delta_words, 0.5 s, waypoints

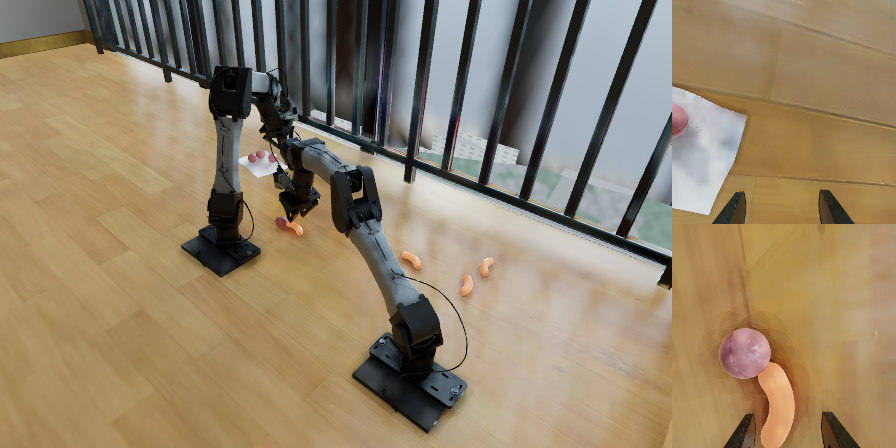R -105 741 1074, -17 96 21, 76 -1 65, 42. L -165 680 1402, 32 93 16, 84 -20 -49, 46. Camera 788, 1 58 81, 100 -1 0

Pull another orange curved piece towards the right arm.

R down 28 near 6 tipnear 2 tipright 1 open 1 L right 40 up 10 near 50 tipnear 8 ccw 2 tipright 7
